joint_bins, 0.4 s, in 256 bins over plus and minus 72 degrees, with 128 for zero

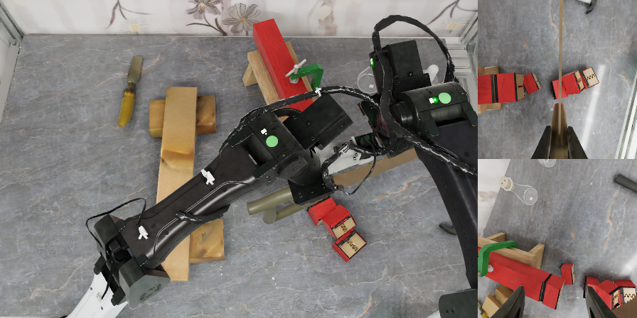R joints 14 96 99 -71 13 73, 379 -250 242, 41 -13 -90, -81 -50 -30, 60. L joints -55 130 142 -76 10 19, 279 -135 216, 9 -44 -90, -97 -25 2, 17. Camera -1 -1 958, 40 1 -92, 1 -100 -1

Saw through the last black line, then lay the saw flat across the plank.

126 148 140 111 132 133 163 128 128 128 129 130 129 0
